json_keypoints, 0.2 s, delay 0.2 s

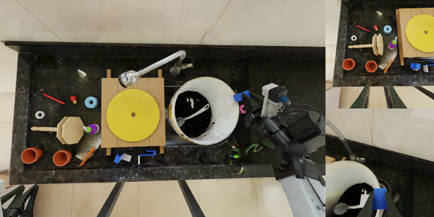R 542 -324 201, 82 28 -49, 34 -94 3, 18. L 288 308 261, 57 -1 -82, -1 -100 0, 31. Camera 459 -10 692, 8 -7 -99, -1 -100 6
{"right": {"points": [443.2, -358.4, 260.0, 535.5, -306.3, 200.5, 548.6, -342.1, 201.8]}, "left": {"points": [219.9, 308.8, 359.9, 287.9, 282.3, 261.3, 288.6, 333.2, 261.2]}}

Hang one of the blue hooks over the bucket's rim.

{"right": {"points": [440.2, -362.2, 242.8, 535.0, -317.9, 183.2, 542.0, -336.7, 183.7]}, "left": {"points": [219.9, 308.8, 359.9, 288.0, 282.1, 261.4, 288.7, 333.3, 261.3]}}
